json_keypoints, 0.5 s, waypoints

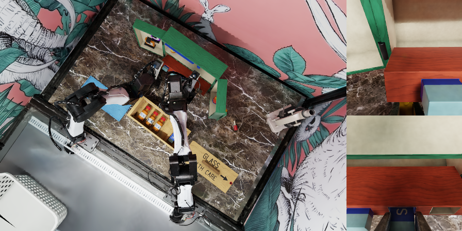R 478 -31 95, 65 -4 -76, -7 -100 -1, 25. L 489 137 45, 89 -6 -46, -7 -100 0, 14. Camera 203 -116 1229, 10 7 -99, 53 -85 0
{"right": {"points": [399.3, -26.2, 185.6, 479.3, -8.1, 95.1, 476.0, -53.3, 94.5]}, "left": {"points": [382.4, 144.4, 100.2, 487.6, 119.6, 45.4, 490.1, 153.6, 45.4]}}

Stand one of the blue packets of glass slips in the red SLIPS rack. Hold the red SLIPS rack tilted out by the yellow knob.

{"right": {"points": [398.6, -27.3, 183.3, 479.4, -2.8, 93.2, 475.5, -60.7, 92.7]}, "left": {"points": [385.5, 146.3, 93.6, 490.0, 128.3, 36.6, 491.5, 148.2, 36.5]}}
